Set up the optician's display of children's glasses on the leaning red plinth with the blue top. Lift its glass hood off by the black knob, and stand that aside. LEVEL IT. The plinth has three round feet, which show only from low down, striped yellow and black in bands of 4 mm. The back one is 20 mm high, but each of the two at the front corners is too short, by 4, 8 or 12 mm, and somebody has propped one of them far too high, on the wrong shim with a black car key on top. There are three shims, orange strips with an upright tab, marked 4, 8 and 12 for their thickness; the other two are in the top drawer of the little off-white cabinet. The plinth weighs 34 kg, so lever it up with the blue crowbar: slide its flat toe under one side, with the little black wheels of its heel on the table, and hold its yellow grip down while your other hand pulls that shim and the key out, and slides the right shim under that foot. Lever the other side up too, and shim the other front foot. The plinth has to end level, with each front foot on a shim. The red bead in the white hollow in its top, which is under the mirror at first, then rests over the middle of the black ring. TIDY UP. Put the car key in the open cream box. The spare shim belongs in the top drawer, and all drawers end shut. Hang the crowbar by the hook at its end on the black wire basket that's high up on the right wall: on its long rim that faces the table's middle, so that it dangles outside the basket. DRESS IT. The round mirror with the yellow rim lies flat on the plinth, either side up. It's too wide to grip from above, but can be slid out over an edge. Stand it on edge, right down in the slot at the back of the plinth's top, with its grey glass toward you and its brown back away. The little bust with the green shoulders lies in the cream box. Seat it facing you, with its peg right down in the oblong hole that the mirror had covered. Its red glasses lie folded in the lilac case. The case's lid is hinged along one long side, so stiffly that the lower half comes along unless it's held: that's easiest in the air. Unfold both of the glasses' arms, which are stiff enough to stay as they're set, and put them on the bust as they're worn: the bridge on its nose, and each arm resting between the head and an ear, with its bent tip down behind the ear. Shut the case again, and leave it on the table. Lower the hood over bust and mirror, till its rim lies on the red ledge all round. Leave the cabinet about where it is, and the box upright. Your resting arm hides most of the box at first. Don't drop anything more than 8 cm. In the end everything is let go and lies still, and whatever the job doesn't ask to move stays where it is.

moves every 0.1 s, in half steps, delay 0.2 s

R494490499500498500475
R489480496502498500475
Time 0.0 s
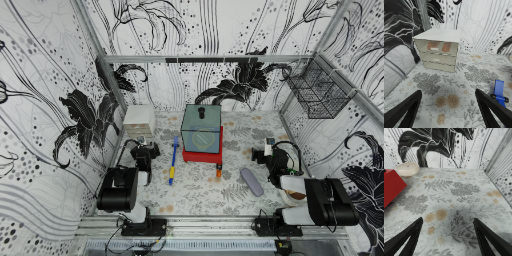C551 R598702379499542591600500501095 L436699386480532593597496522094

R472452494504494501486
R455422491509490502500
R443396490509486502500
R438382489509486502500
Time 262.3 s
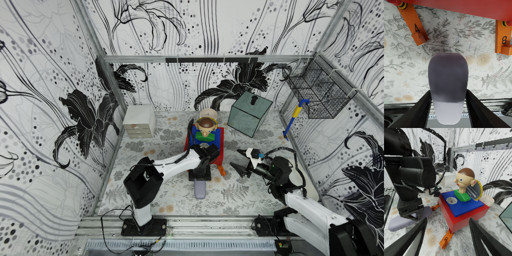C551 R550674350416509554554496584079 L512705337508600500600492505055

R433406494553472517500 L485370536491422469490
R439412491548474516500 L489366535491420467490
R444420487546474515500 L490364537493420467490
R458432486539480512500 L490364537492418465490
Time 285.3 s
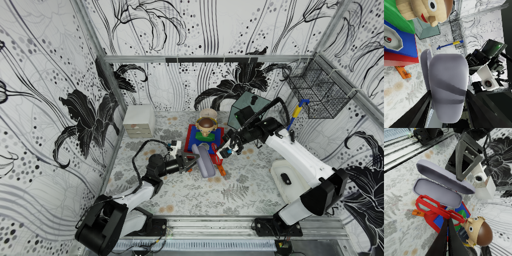C551 R530660352431573504446445564004 L511668346594499533506402480055

R476440493484492577497 L393592486447496548490
R479436496484492577497 L387604477445498547490
R483434496486492577497 L385612469446498544490
R485430495488492576497 L392614462449502540490
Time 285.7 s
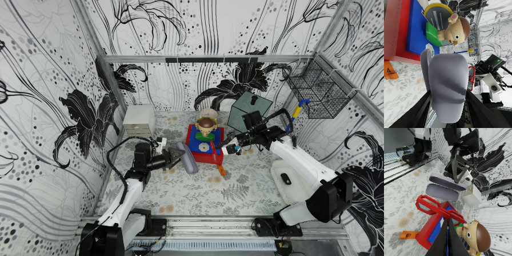C551 R528657352410543499469437572004 L490672352586527544531405498055

R489424496490494576497 L403612455454504534490
R491416498490494578497 L407608458458502534490
R499420494491496573497 L439594464471506525490
R503432493490496570497 L467582468479508515490
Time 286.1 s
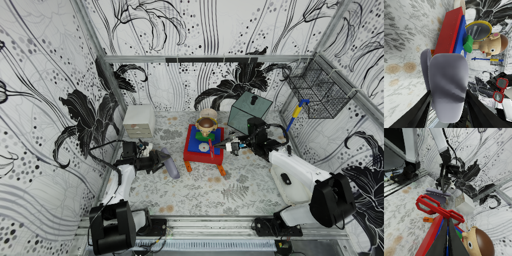C551 R525654353401515497488439578004 L470688353574553541549416521055

R506448489490496557497 L492570473487508507490
R508454482494496546497 L503568475488506501490
R511456475499496535497 L506550478489504498490
R512458479503498524497 L505528485491504496490
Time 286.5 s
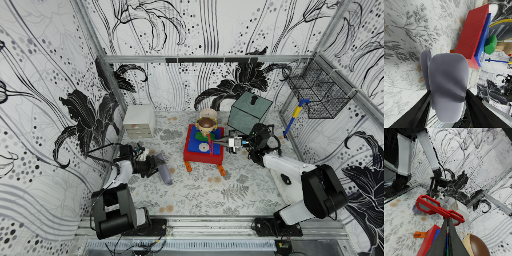C551 R524650355400494497501442581004 L464700351568563536558423526055

R509466484505500515497 L505516487491504498490
R506482491502502510497 L509514484487502499490
R505492495499502506497 L511520485483502506490
R503496497497502505497 L512526487478500511490
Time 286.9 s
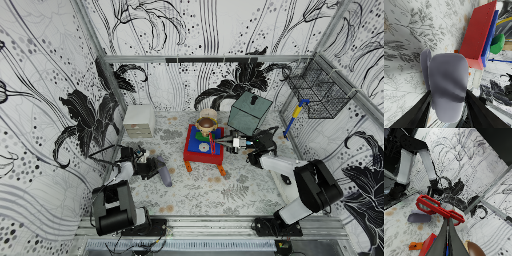C551 R525646353401485494505441581004 L463704351568564536559423525055

L514528491475500518490
L511530494472498524490
R500502502 L505534495469496529490
L501540494468494531490
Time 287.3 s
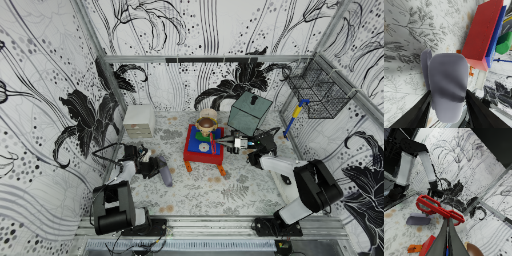C551 R525645352402482494506441581004 L465705352564569534565428526055

L496544493466492534490
L496546491467492536490
L494548489465492538490
L493548487465492538490
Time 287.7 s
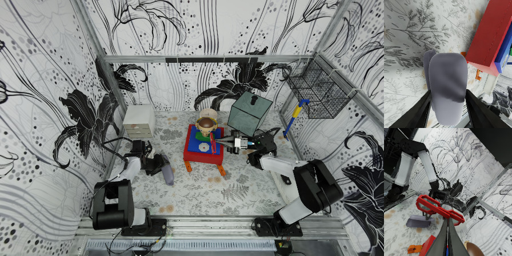C551 R525645353402482495507442581004 L467707355553579529574440530055

L493546485465490538490
L492542483467490538490
L490540482467490538490
L488540482467492538490
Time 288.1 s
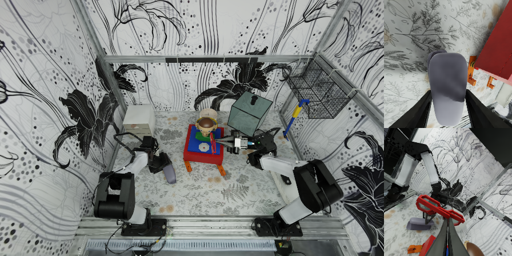C551 R525645353402482495507442581004 L468712358539589523583455534055

L488542480466492540490
L487542478466492540490
L485540479466492542490
L483538477466492542490
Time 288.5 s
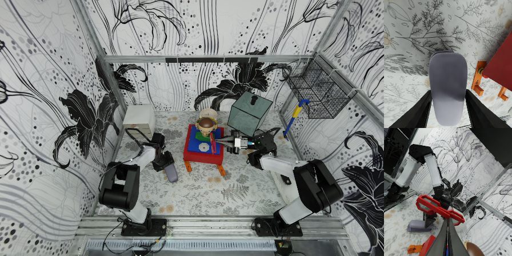C551 R525645353402482495507442581004 L470716360524596516588471538055

L482536475468492540490
L482534471469492537490
L478530466472492533490
L476524464473494528490
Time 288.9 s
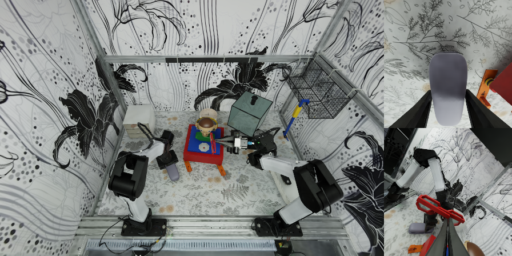C551 R525645353402482495507442581004 L471720363509599510591487541055

L476520464476494522490
L478520464479496517490
L478520464481496514490
L478520462481496514490
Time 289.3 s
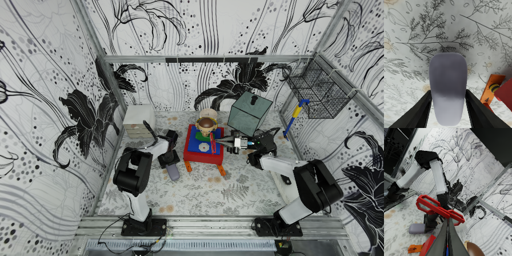C551 R525645353402482495507442581004 L471721363502600507590495542055

L478520462481496514490
L478518464481498514490
L478518464480498512490
L480518463482498510490
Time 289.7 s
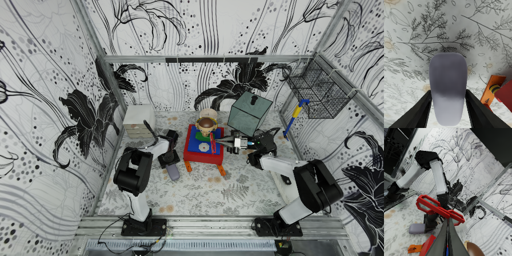C551 R525645353402482495507442581004 L471721363501600506590497543055

L482518463483500508490
L482518463483500508490
L482518463483500508490
L482518463483500508490
